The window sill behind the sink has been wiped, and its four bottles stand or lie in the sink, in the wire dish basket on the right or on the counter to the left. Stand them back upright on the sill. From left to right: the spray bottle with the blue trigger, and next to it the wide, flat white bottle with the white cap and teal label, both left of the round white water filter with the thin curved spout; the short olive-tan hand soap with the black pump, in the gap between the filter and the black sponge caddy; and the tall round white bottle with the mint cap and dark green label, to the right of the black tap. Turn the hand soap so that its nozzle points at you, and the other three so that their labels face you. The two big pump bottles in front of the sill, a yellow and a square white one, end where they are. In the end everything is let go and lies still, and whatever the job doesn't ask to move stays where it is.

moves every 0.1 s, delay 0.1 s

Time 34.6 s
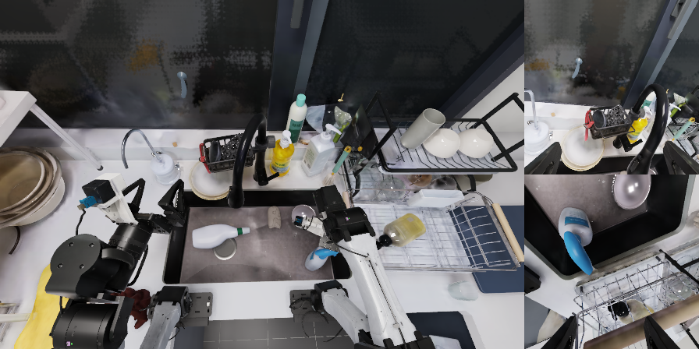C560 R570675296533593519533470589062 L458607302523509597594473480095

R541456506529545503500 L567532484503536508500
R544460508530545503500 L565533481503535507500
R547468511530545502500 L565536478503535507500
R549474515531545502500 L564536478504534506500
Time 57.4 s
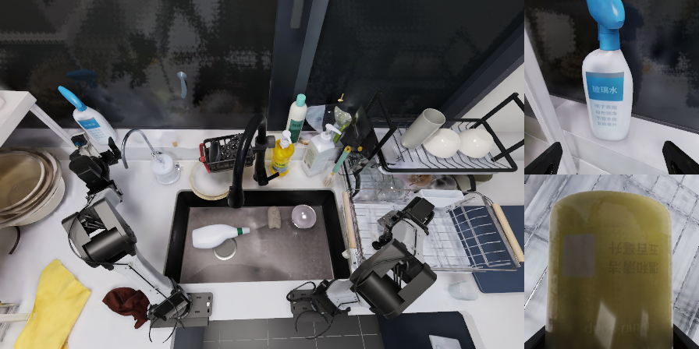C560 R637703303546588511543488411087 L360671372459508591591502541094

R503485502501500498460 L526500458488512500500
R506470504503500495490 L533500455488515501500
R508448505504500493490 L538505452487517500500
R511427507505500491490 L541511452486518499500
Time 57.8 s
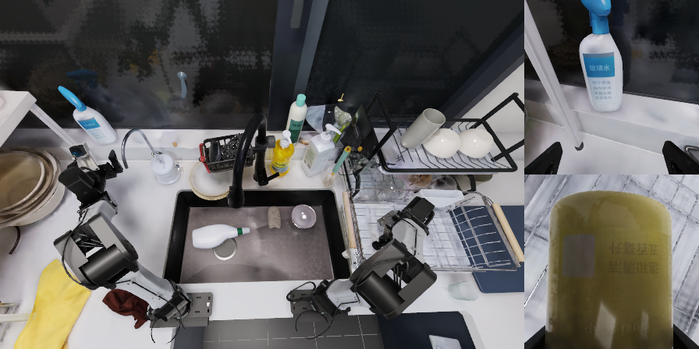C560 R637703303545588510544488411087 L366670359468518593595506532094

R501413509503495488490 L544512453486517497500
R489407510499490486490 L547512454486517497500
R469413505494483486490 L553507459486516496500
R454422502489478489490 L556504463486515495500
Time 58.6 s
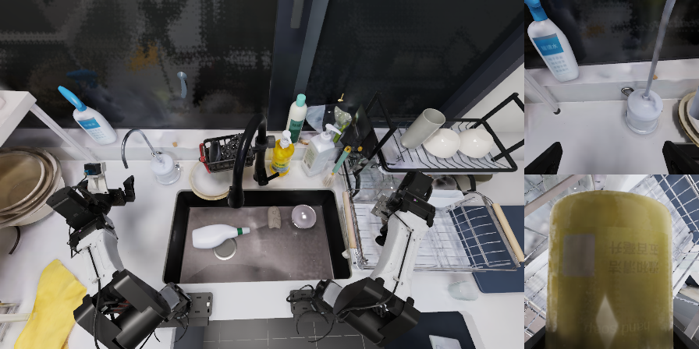C560 R617670305550586514569471434087 L395665335493538592600509504094

R447443494491472484490 L557498477482506495500
R448448493492472484490 L555495476482505496500
R449457493492471483490 L554494474482504497500
R451463493492471483490 L554496472482504496500
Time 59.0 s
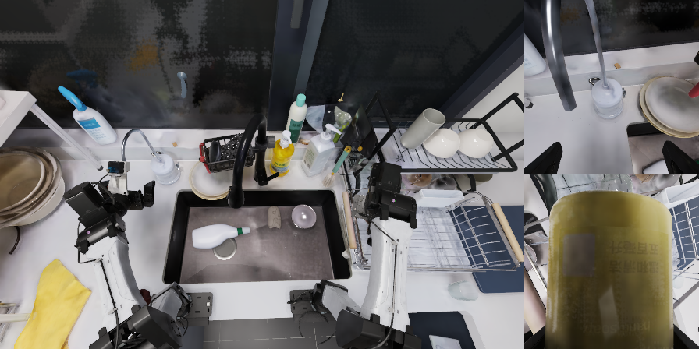C560 R596658306551583522584457467087 L415661330503550587600506493094

R454475496489470483490 L553497471482504497500
R457484498487471483490 L552497470482504497500
R463499498483472481490 L547497470482503497500
R466510499479473480490 L543497470483502498500
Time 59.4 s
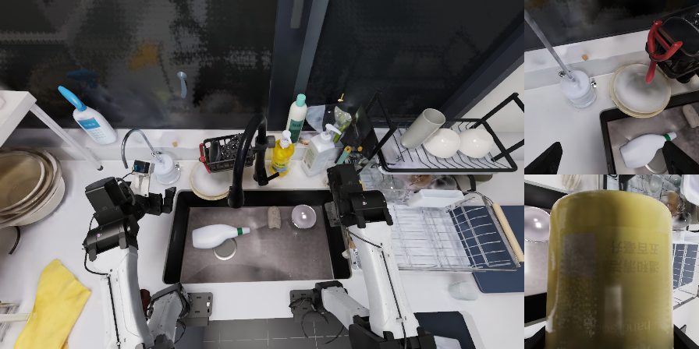C560 R577656306550582529584446508087 L434656323512561579598504482094

R474522497477475478490 L533498473486501498500
R480530495475477476490 L526498476488500499500
R488537495475478475490 L515499482491498499500
R491538499476479475490 L509498487494498500500
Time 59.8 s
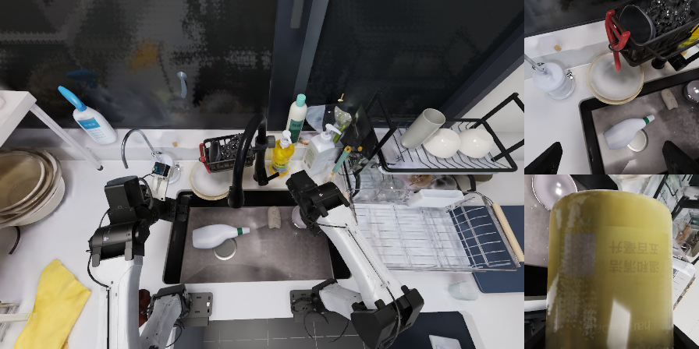C560 R564669306556580521566442548087 L447654317518568571597501475094

R498541499476479475490 L504499491496497500500
R501543500476479476490 L500499494497497500500
R507544498474479476490 L499497497498497500500
R510544496473478476490 L499497499
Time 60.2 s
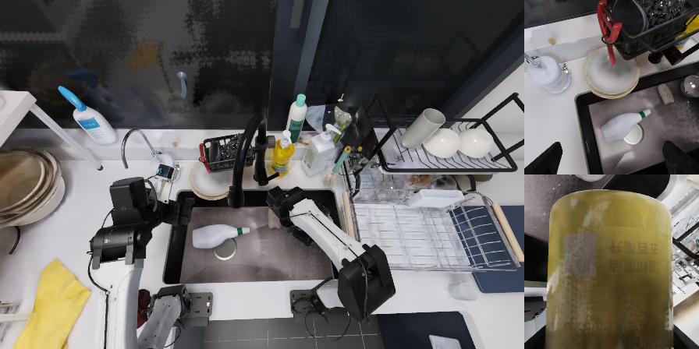C560 R562688304568572509542450576087 L448655314517571568597501475094

R513544495472477476490 L499497499
R514544494471476476490 L499498499
R515544495471476476490 L499498499
R515544495470476477490 L499498499
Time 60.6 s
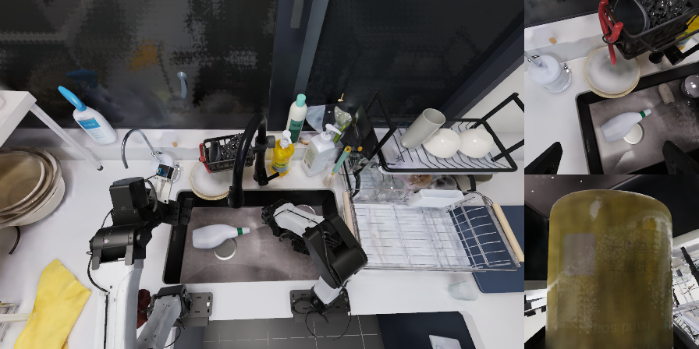C560 R564708300580559502518472594087 L448654314517571568597501476094

R515540496472477479490 L499498500
R514536497473477480490 L499498500
R510529500479480484490 L500498500
R507525503484483487490
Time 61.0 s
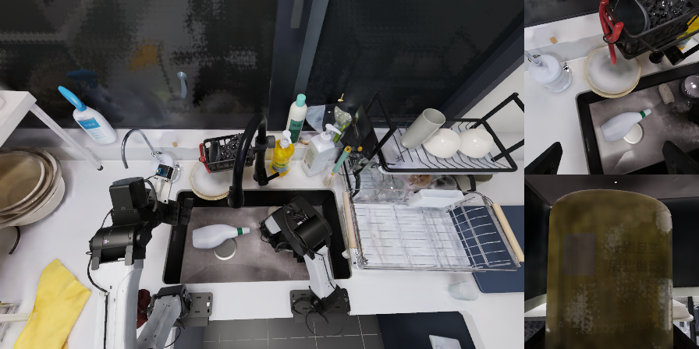C560 R568727297588547503499496600087 L448654314516571568597501476094

R503515506490488491490
R501508507494491494490
R501497507495492494490 L500498500
R503489504495493492490
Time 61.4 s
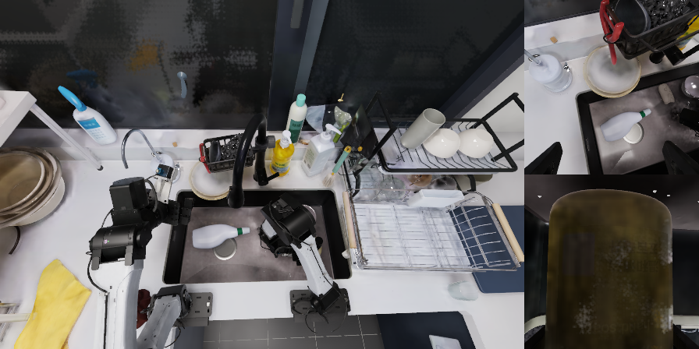C560 R568738298588547507492501600087 L448654314516571568597501477094

R506484500493494490490
R507482497492494490490
R507481497492494489490
R508480497492494489490
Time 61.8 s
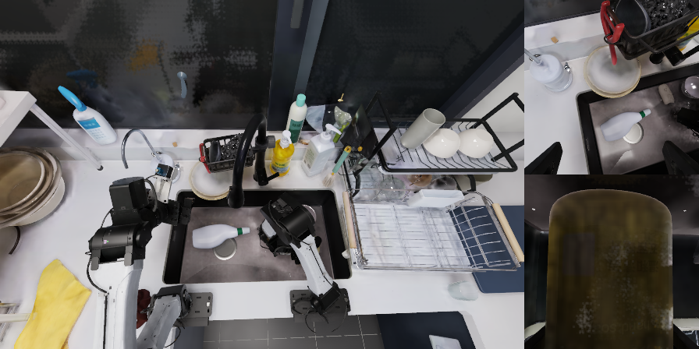C560 R567740299587548508491499600087 L448654314516572568597500477094

R508480496492494489490
R508480496492494489490
R508480496492494489490
R508482497492491488490
R508485498492488488490
R508490497491485487490
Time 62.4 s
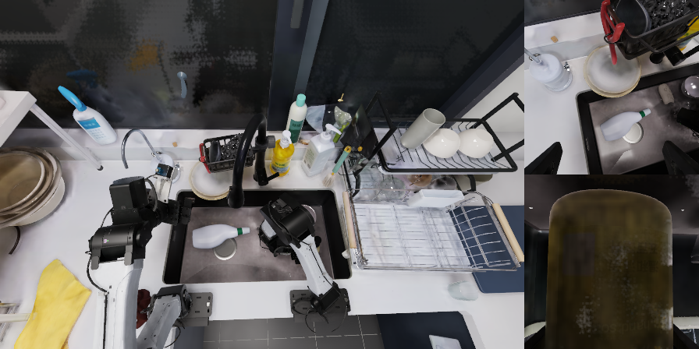C560 R567740299588547510489499599087 L448654314516572568597500477094

R508495498491484487490
R507500499492486488490
R505503500494490491490
R503503502496494494490
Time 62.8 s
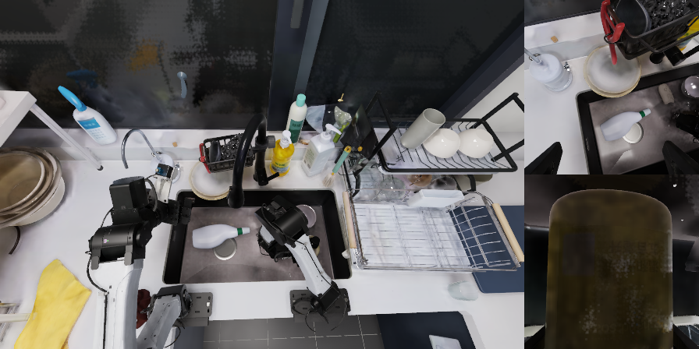C560 R567743299588544518479502598087 L448654314516572568597500477094

R501502502498496496490
R500501501499498498490
R500501500499500499490
R499503499499502501490
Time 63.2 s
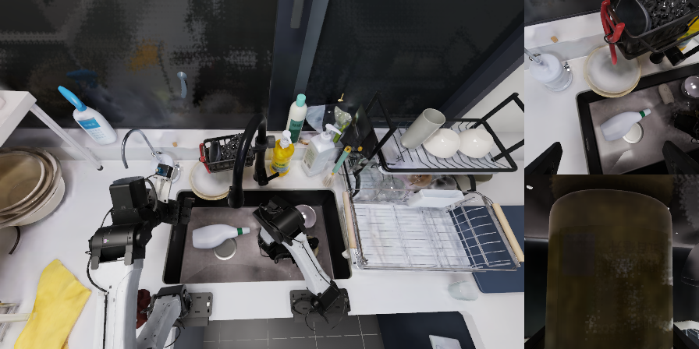C560 R567746300587544520477501597087 L448654314516572568597500477094

R498507500501504503490
R498507500501503503490
R497506500501503503490
R497506500500503503490
R497506500500503503490
R497506500500503503490
R497506500501503503490
R497506500501503503490
R497506500500503503490
R499503498499502501514 L500500500500500500484
R501499496498501499509 L500500500500500500484
R501499496498501499508 L500500500500500500491
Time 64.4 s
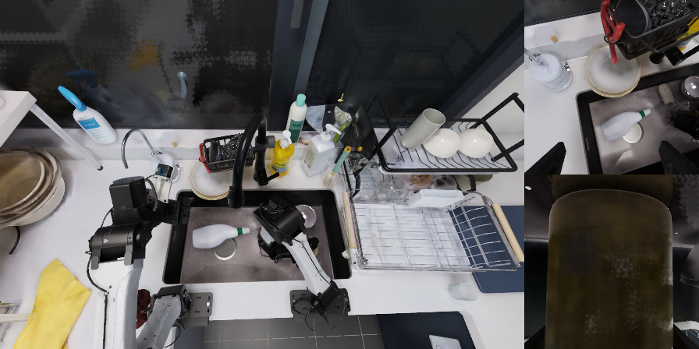C560 R567746300587545520478500597091 L448654314516572568597500477083

R503497494496501498500
R496493493496502498500
R489490492496502498500
R479482489496502498500
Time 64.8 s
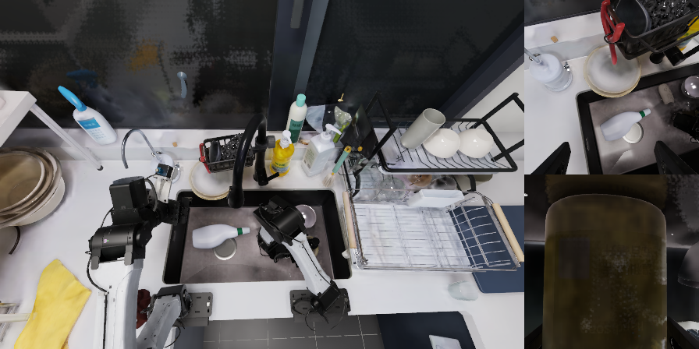C560 R566746300587545520478499598094 L448654314516572568597500477079

R471476485496502497500
R469469483496504498500 L508502498503503500500
R470464484498507498500 L516504496505507500500
R482460493503515504500 L531512489508513499500
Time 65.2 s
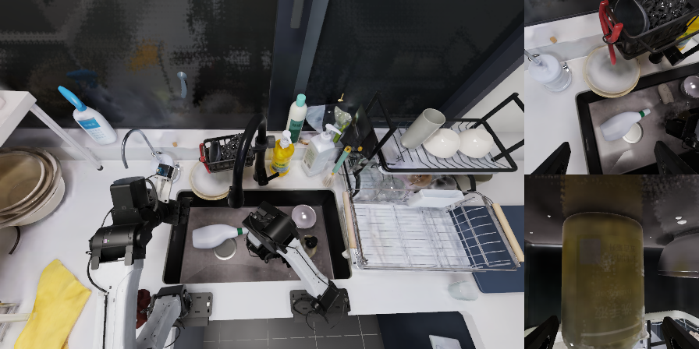C560 R555744300585547522477497597094 L450654314517571568597501475079

R492459501508522509500 L541520484510518499500
R500456510514528515500 L554527479512523498500
R502456518518531520500 L561528477514527496500
R502458522522532524500 L563529478516528495500
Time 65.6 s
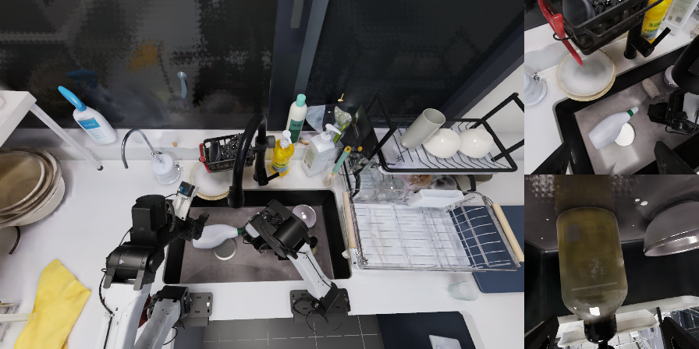C560 R550734304580558513498481598094 L464661306532566568589503455079

R501461525524531526500 L562528481517528495500
R501463528526531528500 L563531487515527494500
R500464532528530530500 L564532490513526494500
R500463535529530531500 L564532496511524492500
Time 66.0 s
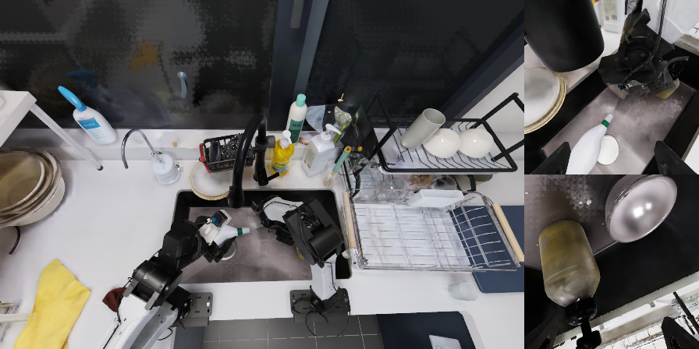C560 R551722315565576509536459584094 L486675296557558558568506427079

R500460537530529532500 L565532500508523491500
R499458539530528533500 L563532504506520490500
R498457540531527533500 L562529505506520489500
R494455545531526534500 L562524505507520487500
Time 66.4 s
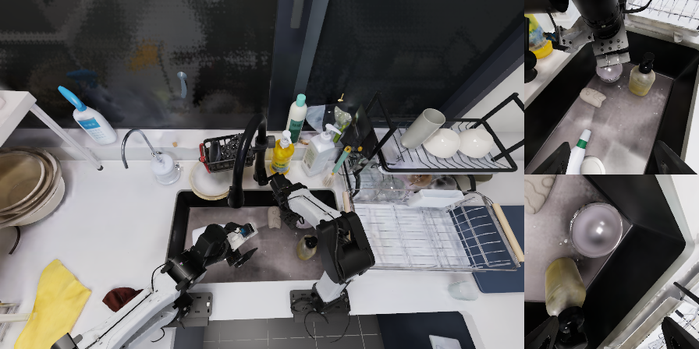C560 R555710326544588517571454554094 L504692294570558541548504412079

R490453549532525534500 L561520506508520485500
R486453553531523533500 L561517507509520483500
R483453553530521532500 L562512507510520481500
R483462544524517527500 L562511508510520480500
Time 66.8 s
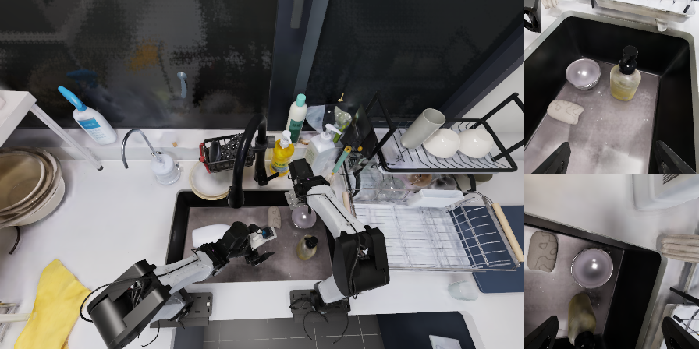C560 R555699339525591534592467521094 L521709295578558525532498405079

R485470535519515523500 L564508509511521478500
R488479523513511517500 L560508508511519477500
R491486516509508513500 L555511504509519478500
R493489511506505509500 L547508501507515481500
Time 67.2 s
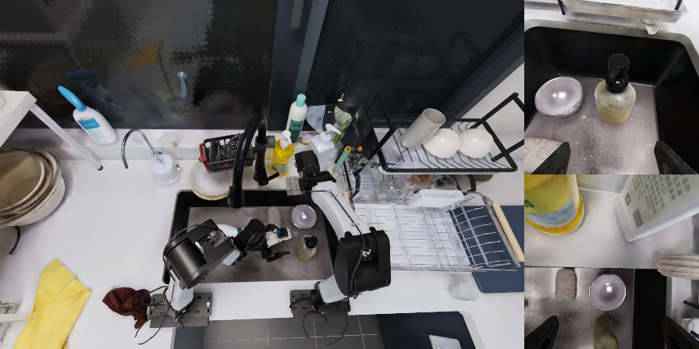C560 R552694347514589544599483503094 L540723298588545511514497401079

R494490510505503507500 L542505500506512484500
R495489509505502505500 L531499498505507488500
R495489509505501505500 L523499497503504493500
R496489509505501504500 L511499496501502496500
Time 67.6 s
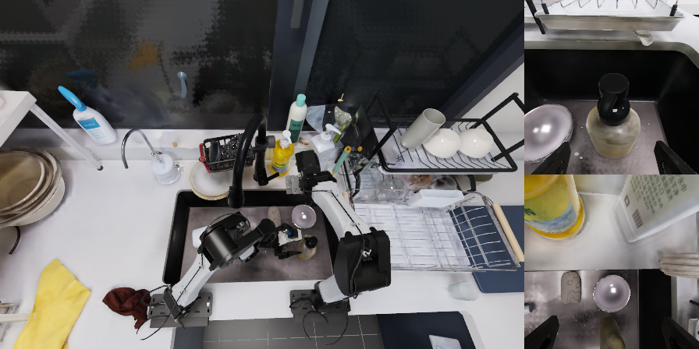C560 R552694347513589544599485501094 L551726300593536505505501400079

R496489509505501504500 L504499498
R496489509505501504500 L498502499
R496489509505501504500 L497503498
R496489509505501504500 L497503498
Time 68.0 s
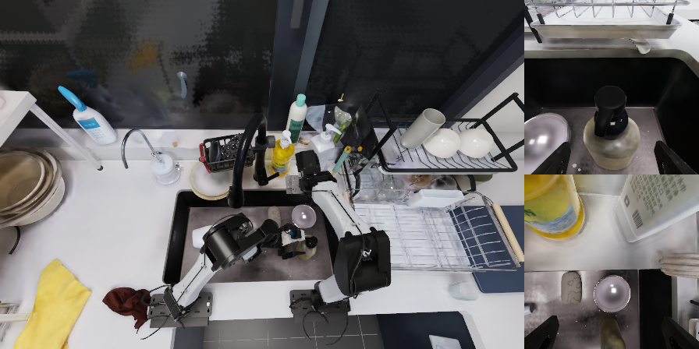C560 R552694348513589545599486500094 L554725299594533504504501400079

R496489509504501504500 L497503498
R496490509504500504500 L497503498
R496490508504500504500 L497503498
R496491507504500504500 L497504498
R496491507504500503500 L497503498
R495491507504500503500 L496503498
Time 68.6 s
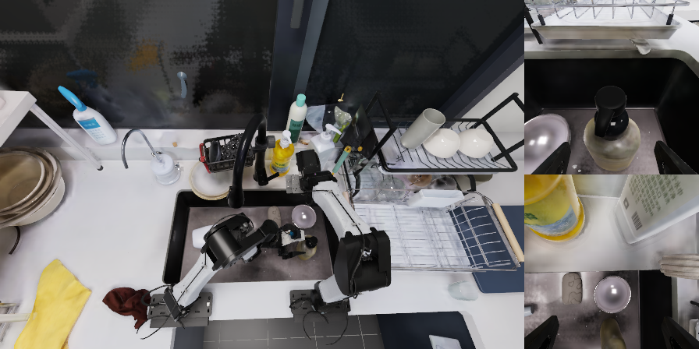C560 R552693348512589545599486500094 L554725299594533505504502400079

R496491507504500503500 L497502498
R496491507504500503500 L497502498
R496491507504500503500 L497503498
R496491507504500503500 L497503498
R496491507504500503500 L496503498
R496491507504500503500 L496503498
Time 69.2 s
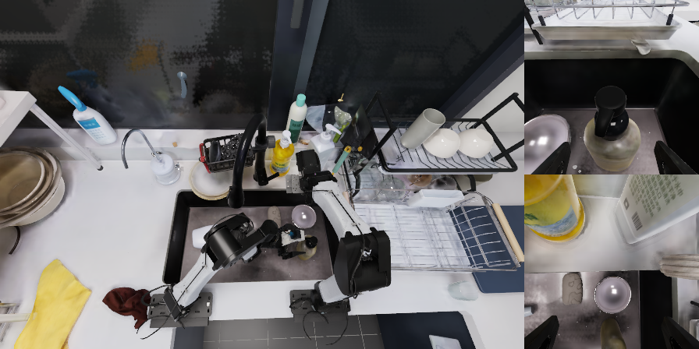C560 R552693348512588545599487500094 L554725299595532505504502400079

R497492506503500503500 L496503498
R498493504503501502500 L497503498
R499495503 L497503498
R499496502 L497503498
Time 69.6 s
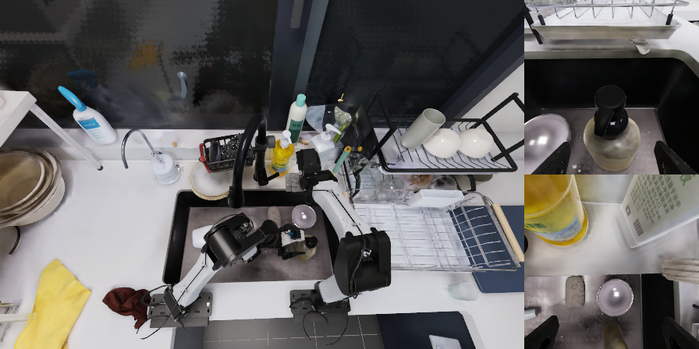C560 R551692349510588547599488500094 L554725299595532505504502400079

R499496501 L497502498
R499496501 L498502498
R499496501 L498502498
R499496501 L498502498
R499496501 L499504500499504501500
R499496501 L500507501499507502500
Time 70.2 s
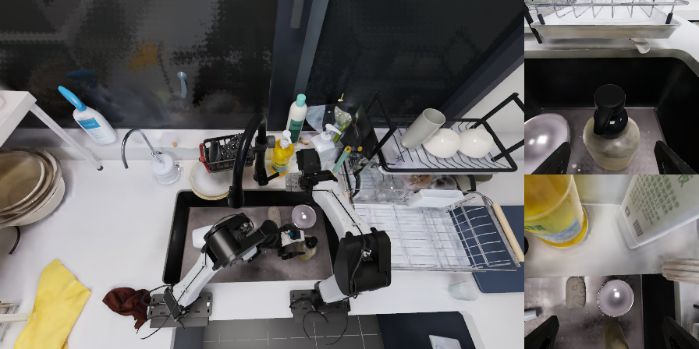C560 R551692350510588547599489499094 L554725299594532505504502400079

R499496501 L504509502498513502500
R499496501 L506511504498518503500
R500496501 L513514500498520503500
R500497501 L517517493497522504500
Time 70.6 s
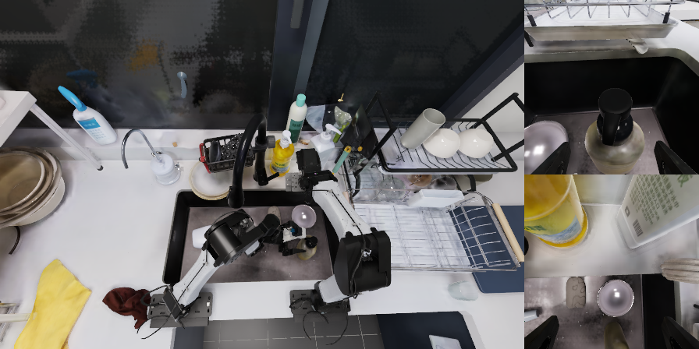C560 R551692350510588547599489499094 L557726302595532495494502400079

R500497501 L520518486497516504500
R499497501 L520517484497510504500
R500497500 L515513484498506504500
R500497500 L512509488499504503500
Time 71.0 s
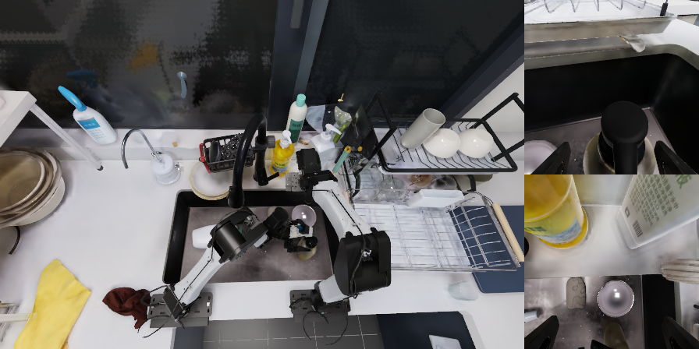C560 R551692350510588547599489499094 L563730301593533483482501402079

R500497500 L506505496
R499497500 L503504500
R500497500 L501505501
R500497500 L500505502
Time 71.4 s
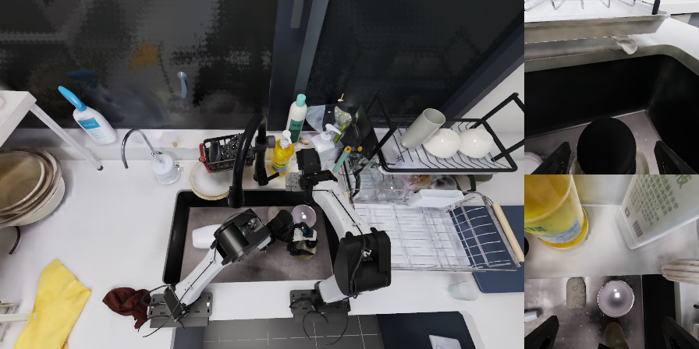C560 R551692350510587547599489499094 L566730299592533480479501402079

R500497500 L500505502
R500497500 L500504502
R500497500 L500504501
R500497500 L500504502
R500497500 L500504502
R500497500 L500504502
R500497500 L500504501
R500498500 L500504501
L500504501
L500503502
L500503502
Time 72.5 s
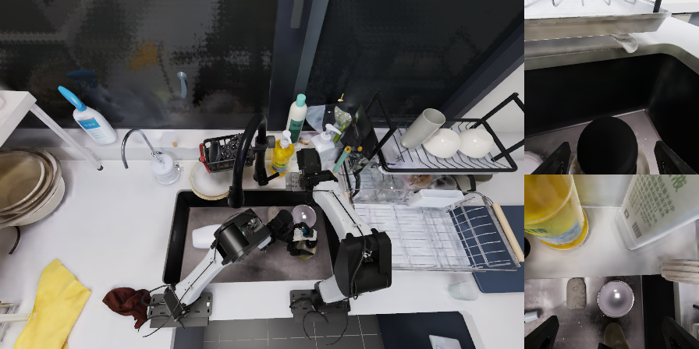C560 R551691350510587548599489499094 L566731299592534480479500402079

L500503501
L500503501
L500503501
L499503501
L499503501
L499503501
L500503501
L500503501
L500503501
L500502501
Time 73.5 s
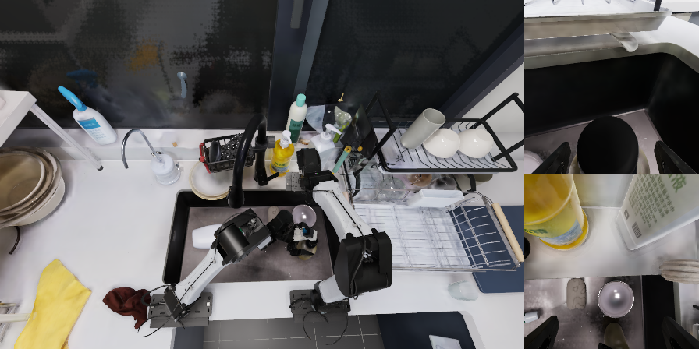C560 R551691350510587548599489499094 L566731299592534480479500402079

L500502501
hold
hold
hold
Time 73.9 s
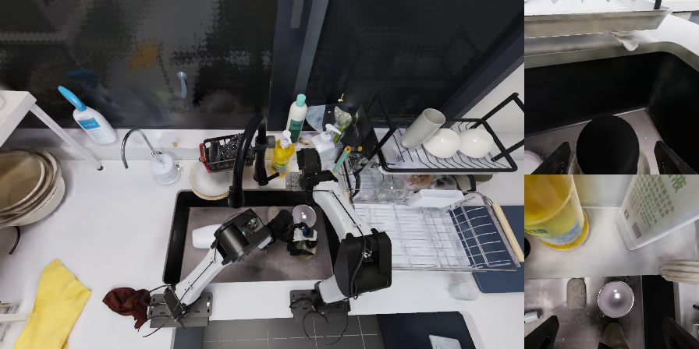C560 R551691350510587548599489499094 L566731299592534480479500402079

L500501500500500500460
L500501500500499500460
L500500500500500500460
L499500499500500500460
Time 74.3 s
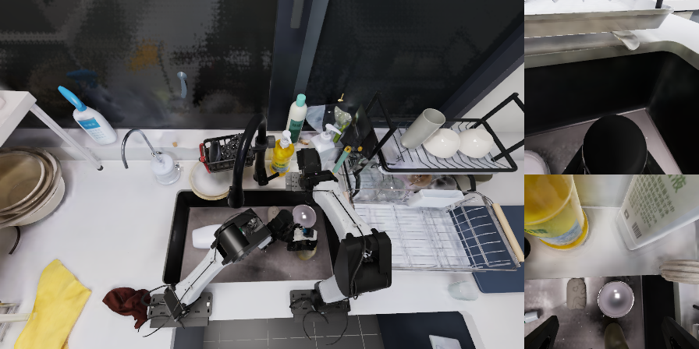C560 R551691350510587548599489499094 L566731299592534480479500402043

L499500500500500500460
L500500499500500500460
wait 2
L501485500501500498490
L503470501502501496490
L505449502503501494490
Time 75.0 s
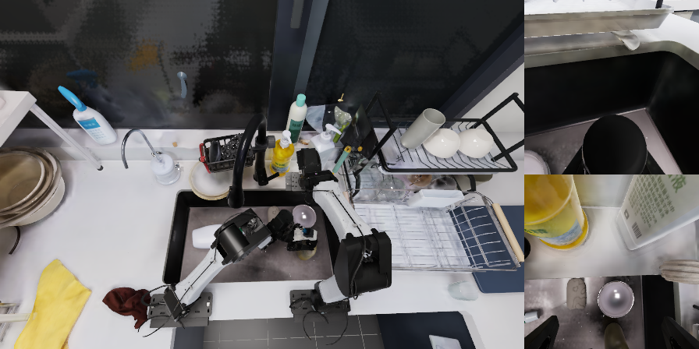C560 R551691350510587548599489499094 L566731299592535481479500402042

L507429503505502491490
L497426505506500490490
L489428508508498488490
L468444508507496489490
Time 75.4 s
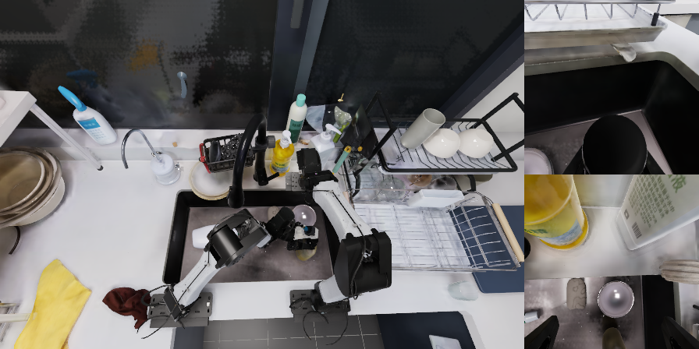C560 R551691350510587548599489499094 L564724299591537481480498402042

L451461510507493490490
L436471513505492491490
L432471514505493491490
L432465516505493490490
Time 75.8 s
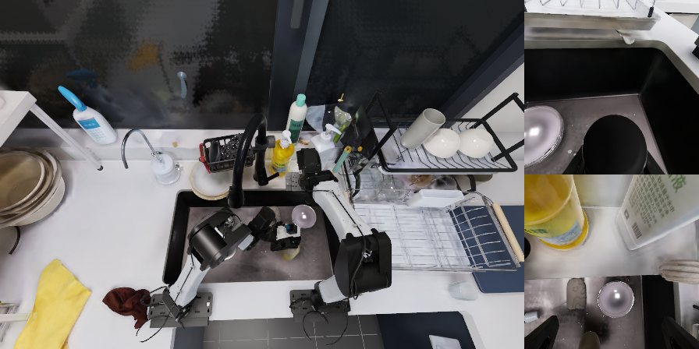C560 R551691350510587548599489499094 L544725300591541490492492401042

L434461517505494489490
L435459515504494488490
L435461512502493489490
L435460509501491490490
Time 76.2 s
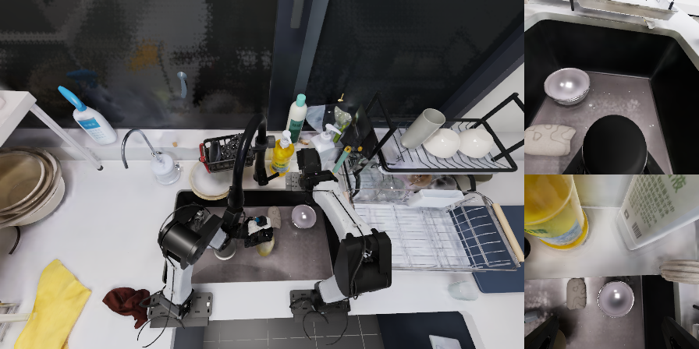C560 R551691350510587548599489499094 L518722307591541505511489401042

L435459506500490491490
L439454507502488492490
L441452507502486493490
L444447509503484495490
